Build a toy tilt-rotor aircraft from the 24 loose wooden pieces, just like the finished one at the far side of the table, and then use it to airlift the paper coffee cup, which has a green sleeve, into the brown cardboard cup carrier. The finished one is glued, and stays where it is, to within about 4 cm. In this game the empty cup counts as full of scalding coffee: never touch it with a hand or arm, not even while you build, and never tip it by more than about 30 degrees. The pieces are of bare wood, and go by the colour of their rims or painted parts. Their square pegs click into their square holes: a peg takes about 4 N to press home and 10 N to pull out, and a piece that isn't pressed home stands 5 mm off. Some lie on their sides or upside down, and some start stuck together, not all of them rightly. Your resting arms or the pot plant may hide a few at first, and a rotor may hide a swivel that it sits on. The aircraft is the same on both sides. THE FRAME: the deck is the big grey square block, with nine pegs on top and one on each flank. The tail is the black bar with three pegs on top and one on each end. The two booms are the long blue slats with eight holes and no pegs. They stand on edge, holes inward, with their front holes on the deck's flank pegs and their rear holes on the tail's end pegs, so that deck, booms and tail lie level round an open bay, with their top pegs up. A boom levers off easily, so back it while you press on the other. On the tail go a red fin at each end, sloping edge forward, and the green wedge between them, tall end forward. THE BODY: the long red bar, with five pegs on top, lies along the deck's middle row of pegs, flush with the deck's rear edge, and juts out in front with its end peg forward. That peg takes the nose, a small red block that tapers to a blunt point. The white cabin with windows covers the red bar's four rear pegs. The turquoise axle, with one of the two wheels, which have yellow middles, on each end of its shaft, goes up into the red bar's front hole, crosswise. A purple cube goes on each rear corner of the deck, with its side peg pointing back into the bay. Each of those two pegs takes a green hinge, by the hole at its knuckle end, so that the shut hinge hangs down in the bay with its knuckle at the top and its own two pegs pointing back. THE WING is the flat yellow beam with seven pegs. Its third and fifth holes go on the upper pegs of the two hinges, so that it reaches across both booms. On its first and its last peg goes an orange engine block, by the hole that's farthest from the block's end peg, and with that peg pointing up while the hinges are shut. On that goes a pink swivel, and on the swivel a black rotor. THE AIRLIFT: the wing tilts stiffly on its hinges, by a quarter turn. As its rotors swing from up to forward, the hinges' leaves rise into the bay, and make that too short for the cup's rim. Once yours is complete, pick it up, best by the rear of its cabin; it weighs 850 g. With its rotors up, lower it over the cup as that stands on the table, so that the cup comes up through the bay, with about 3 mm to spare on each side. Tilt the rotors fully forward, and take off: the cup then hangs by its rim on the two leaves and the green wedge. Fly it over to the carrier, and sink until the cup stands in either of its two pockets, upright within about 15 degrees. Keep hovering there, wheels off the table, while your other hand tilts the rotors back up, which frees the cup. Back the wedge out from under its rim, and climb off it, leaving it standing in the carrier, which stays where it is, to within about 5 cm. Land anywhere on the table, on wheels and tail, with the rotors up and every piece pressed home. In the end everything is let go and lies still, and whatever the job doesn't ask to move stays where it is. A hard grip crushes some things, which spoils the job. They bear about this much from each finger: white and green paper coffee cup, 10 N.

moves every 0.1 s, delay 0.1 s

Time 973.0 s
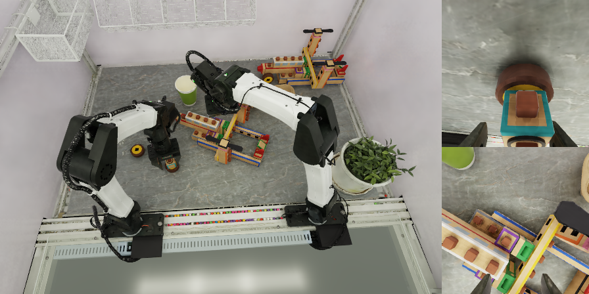C562 R499674379496591540599498514045 L451702337507596474595501530053

L503500507504499499500
L503500507503499499500
L503500507503500499500
L503499506503500499500
L502499505
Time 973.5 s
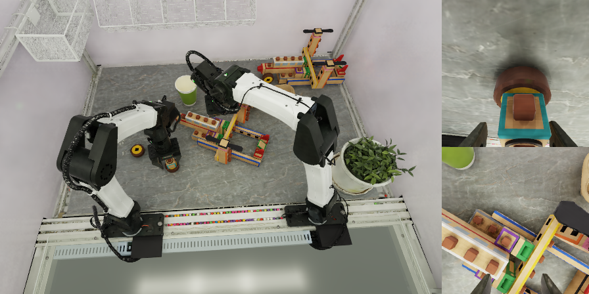C562 R499674379496591540599498514045 L452703338508597475595500530053

L502499504
L501499502
L501499502
L500498501
hold
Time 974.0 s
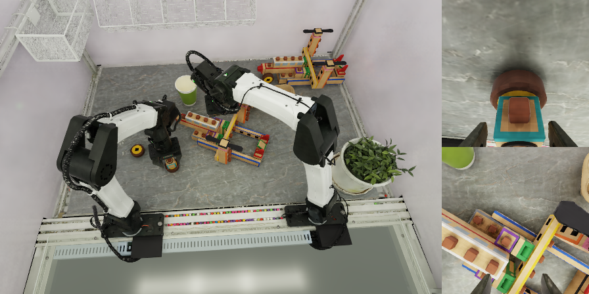C562 R499674379496591540599498514045 L452703339508597476595499530053

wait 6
L500499501500500500460
L500499500500500500460
L500499500500500500465
L500500500500500500470
L500500500500500500470
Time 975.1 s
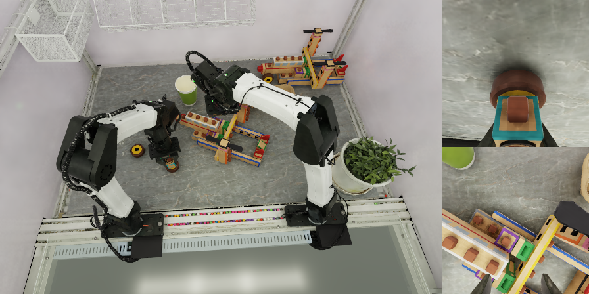C562 R499674379496591540599498514045 L452703339509597477595499530031

L500500500500500500470
R499500500499497500500 L500495500
R498501499498492500500 L500490500
R497502498498488500500 L500486500
R497503498497486500500 L500484499
R496503498497483501500 L493476503501500499490
R496503497497480502500 L488469507502499498490
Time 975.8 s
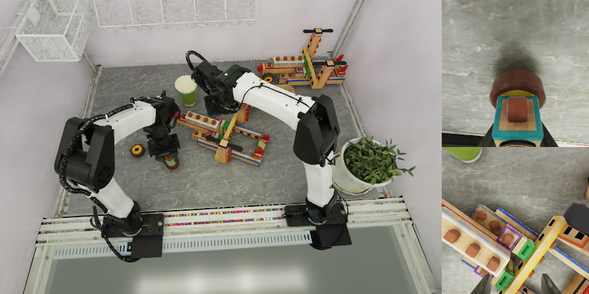C562 R498675378492593537596497528045 L452696341510597479595497530031

R496503496498481502500 L485468508503499498490
R495501495499479503500 L479469511505499498490
R494496495500479504500 L477474509505501498490
R494492496501480505500 L478478509505502498490
R494488496502477506506 L486486505503503498490
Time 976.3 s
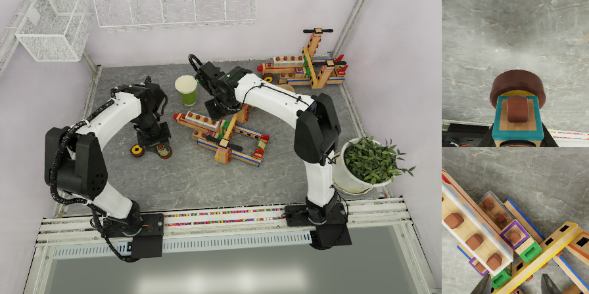C562 R497679377486595530588498547045 L446685346514598488594491533031

R493486495503474507506 L493494502501503499490
R492486495504472508505 L497499499
R492486494504470508500 L497501500
R491486494505469509500 L497501501
R490485493506469509500 L498501502
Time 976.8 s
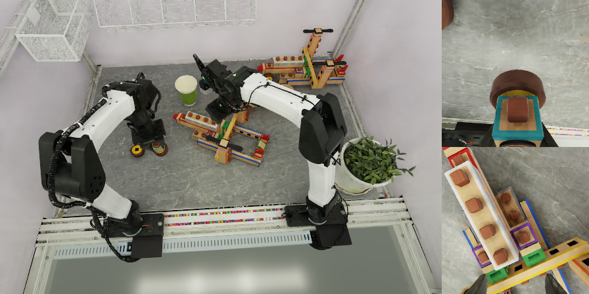C562 R496679376474594524570501571052 L445683346514598488594491531031

R490485492508469510500 L498501502
R490484492508469510500 L499501502
R489487494507476510500 L499501501
R488490498506483509500
R489494498505488507500
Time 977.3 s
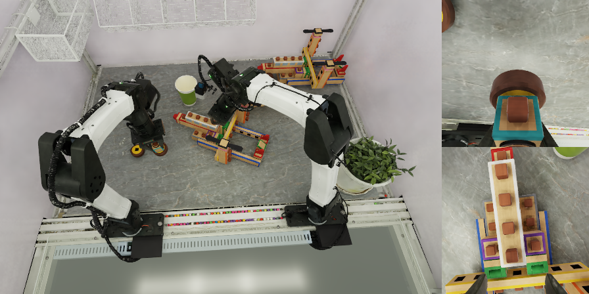C562 R494679375463591518547501589052 L444683346514598488595490531031

R490495498504491506500
R490497498503493506500
R490500497502494506500
R491502497502495505500
R493501497501496504500
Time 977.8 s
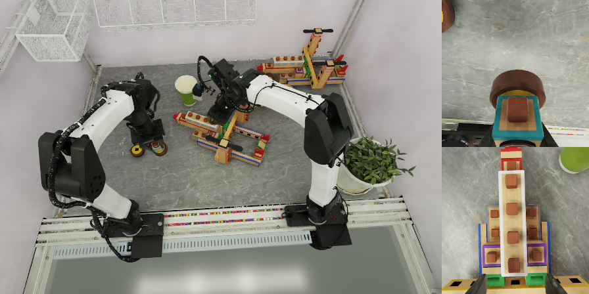C562 R492679375459589519541500591052 L444683346514598488595490531031

R494499497501496504500
R495499497500497504500
R495499496500497504500
R495499496500497504500
R496499496500497503500
